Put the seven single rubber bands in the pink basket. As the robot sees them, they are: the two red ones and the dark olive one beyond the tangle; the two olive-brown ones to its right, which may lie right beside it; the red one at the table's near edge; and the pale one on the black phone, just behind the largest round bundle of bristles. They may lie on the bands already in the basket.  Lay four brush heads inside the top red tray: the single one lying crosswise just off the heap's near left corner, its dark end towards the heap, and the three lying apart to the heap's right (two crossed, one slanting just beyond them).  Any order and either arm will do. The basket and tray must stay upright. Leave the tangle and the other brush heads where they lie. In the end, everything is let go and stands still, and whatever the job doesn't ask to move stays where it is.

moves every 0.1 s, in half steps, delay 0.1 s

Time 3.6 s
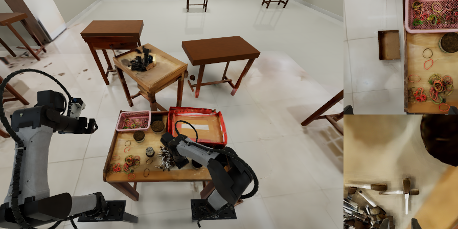C550 R510697325510599508549502413022 L401632340500588547600500500093

R508508484494504495500
R510506485494502495500
R510506485494502495500
R510506485494500495500
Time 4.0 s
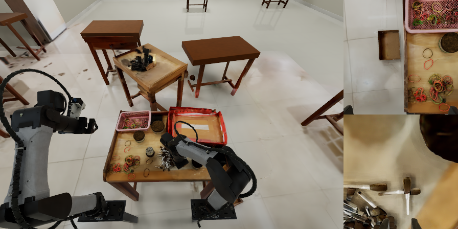C550 R509698325510599508547502412022 L401632340500588547600500500093

R510506485495500493500
R509504486495500493500
R509502491495500496500
R507500495
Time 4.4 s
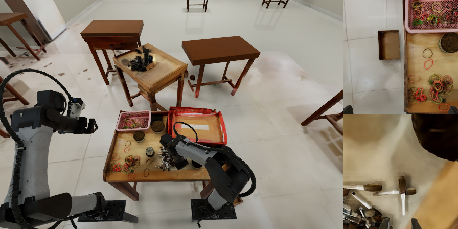C550 R510698323511599506547500412022 L401632340500588547600500500093

R505500498
R504500500
hold
hold
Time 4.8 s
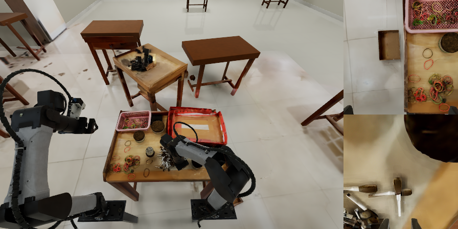C550 R510698322512599505547498412022 L401632340500588547600500500093

hold
R506504505502502501500
R511508510502504501500
R510514511
R504518515
R496522513
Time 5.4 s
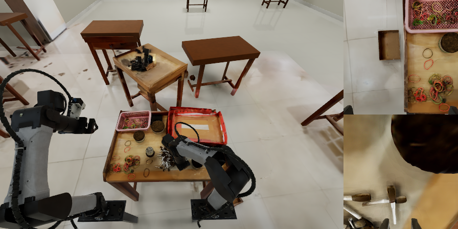C550 R513700322513599503545497411022 L401632340500588547600500500093

R494522513
R494520513
R491516514
R491512514
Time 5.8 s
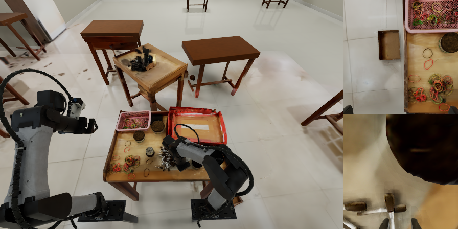C550 R513703322513599503545497411022 L401632340500588547600500500093

R492508512
R494506513
R495504511
R495502511504500502495
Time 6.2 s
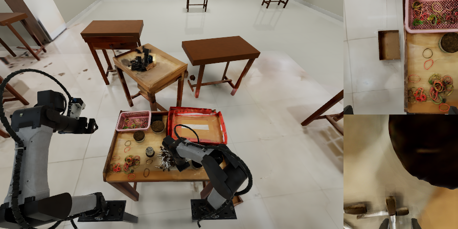C550 R513704322513599504545497411022 L401632340500588547600500500093

R496502509504500502495
R496502509504500502492
R496502509502500501492
R497502505502500501494
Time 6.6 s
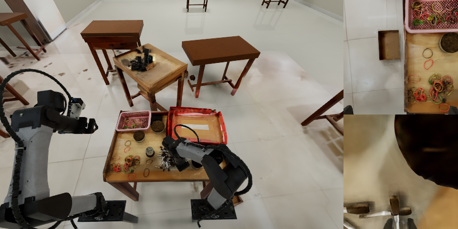C550 R512704323512599504545498411013 L401632340500588547600500500093

R498500504502500501495
R498498504502500501495
R499498502502500501495
R501498503500500500496
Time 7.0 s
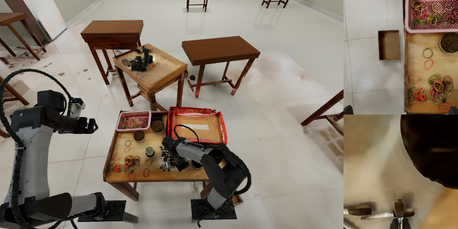C550 R512705323512599505545499411006 L401632340500588547600500500093

hold
R499484502500500500506
R498468499
R498442499
R497416501
R498428499
R503454493
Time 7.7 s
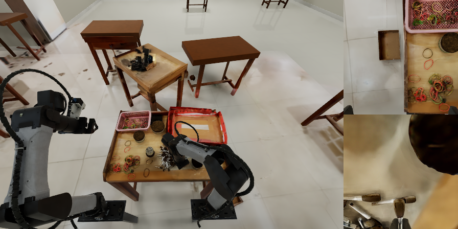C550 R511698325511599506545500411006 L401632340500588547600500500093

R510482485
R507490486
R504490491
R503490495
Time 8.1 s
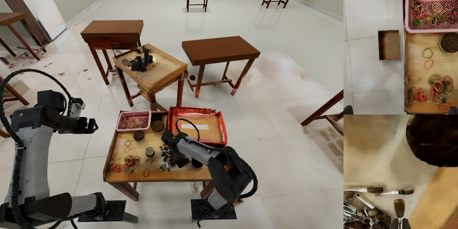C550 R512695324512599505545499411006 L401632340500588547600500500093

R502490496
R498490499
R497492501
R496494503
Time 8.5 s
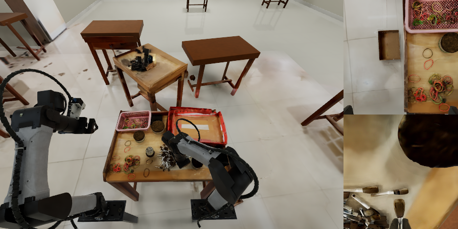C550 R512695323513599504545498411006 L401632340500588547600500500093

R496498503
R496498503
hold
hold
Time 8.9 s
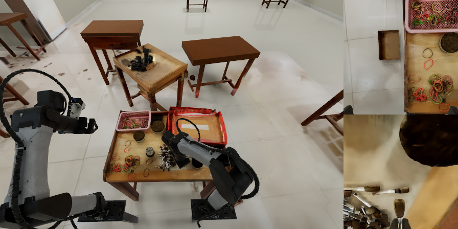C550 R512694323512599504545498411006 L401632340500588547600500500093

hold
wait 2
R509486513500492500500
R518472527500484500500
R533454547500474500500
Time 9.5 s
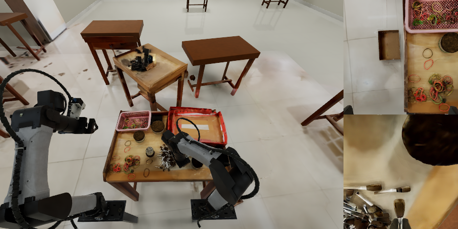C550 R512693324512599505546499411006 L401632340500588547600500500093

R549442559501466498500
R560438569499460497500
R567436572497454496500
R565446569495454496500
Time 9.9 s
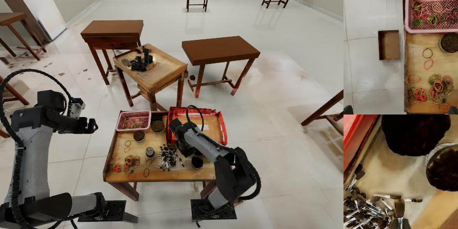C550 R519683336509599509555503416006 L401632340500588547600500500093

R559462562492456494500
R549482550488458492500
R547492549487460494500
R548492557491462496500
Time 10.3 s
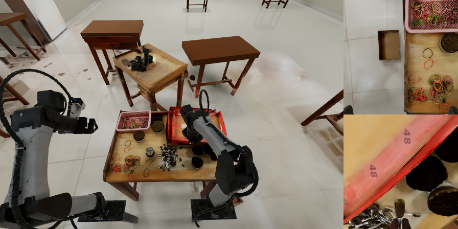C550 R528674347509599512567503426006 L401632340500588547600500500093

R547490558492464498500
R545500564493464501500
R544510566493464501500
R540518564493466501500
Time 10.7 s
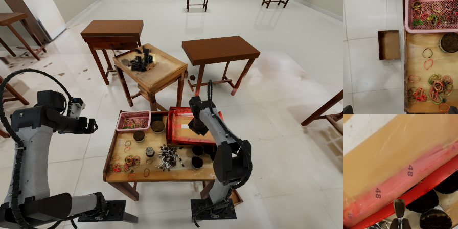C550 R537670357510599512576501436006 L401632340500588547600500500093

R539538563492464503500
R533552560494462504500
R526554552496466505500
R514558545498468504500
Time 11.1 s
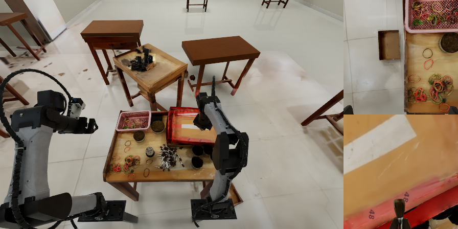C550 R545674365509599509584497447006 L401632340500588547600500500093

R504552542502468505500
R502552537504472506500
R501550529502476505500
R501554521500480504500
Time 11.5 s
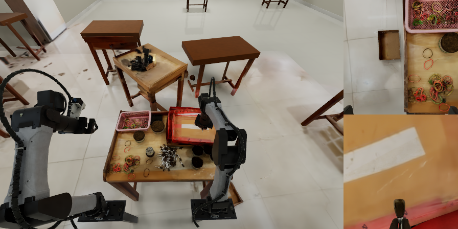C550 R547678369508599511591497458006 L401632340500588547600500500093

R498552517500480504500
R498552514499482506500
R499548515499482506500
R499544515499486506500
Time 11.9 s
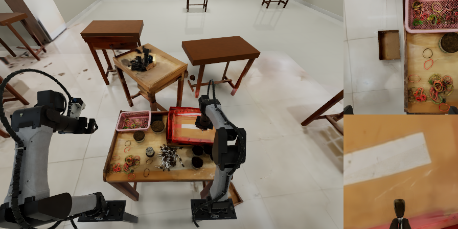C550 R547682370507599511594498465006 L401632340500588547600500500093

R498544513497486505500
R497546510497486505500
R497544507497488505500
R497540507497492505517
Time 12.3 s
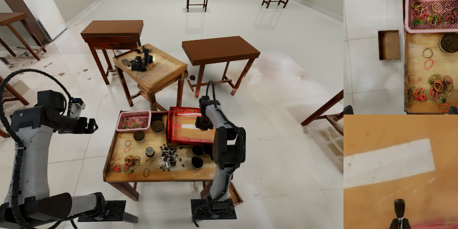C550 R547684371506599512595498470006 L401632340500588547600500500093

R497534507497494505517
R498532508497496505511
R497532507497496505500
R497532507497498505500
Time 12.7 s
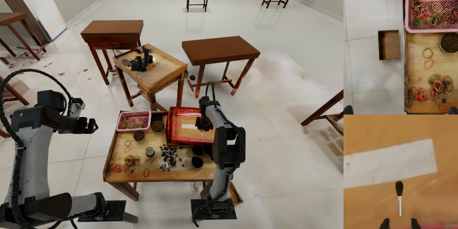C550 R547685371506599512596498472021 L401632340500588547600500500093

R498528504
R499516502
R498504504
hold
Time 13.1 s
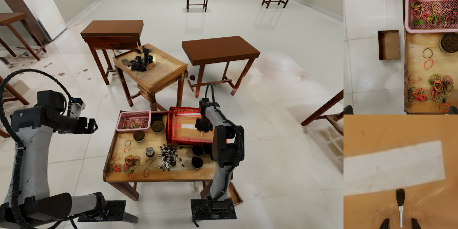C550 R547689371504599511596499472021 L401632340500588547600500500093

hold
hold
hold
R499478497501492498500
R498456495503484499500
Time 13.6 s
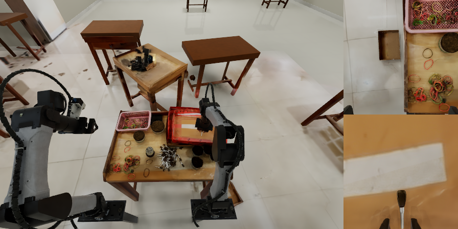C550 R547689372503599511596500473021 L401632340500588547600500500093

R489428481503474499500
R481400471506468501500
R467400449508468502500
R455408432508468502500
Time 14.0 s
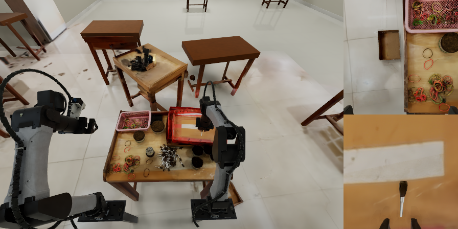C550 R547683370502599511599499483021 L401632340500588547600500500093

R451430427506470501500
R448468419502472501500
R450494416500474500500
R454502425502476501500
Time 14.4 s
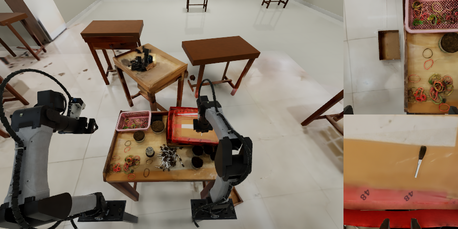C550 R539675359500599513600500498021 L401632340500588547600500500093

R452504435508476502500
R452506443512476503500
R453510446512478503500
R453516451512476503500
